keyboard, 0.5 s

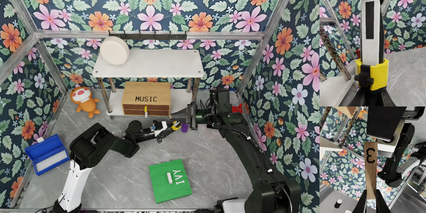R 57 569 428, -95 27 18, -2 50 -86, 14. L 70 734 486, 97 -8 23, 24 32 -92, 21. Camera 883, 1 76 65, 100 -1 0

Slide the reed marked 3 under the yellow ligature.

R> a2 f13 k2 x4 L> x11
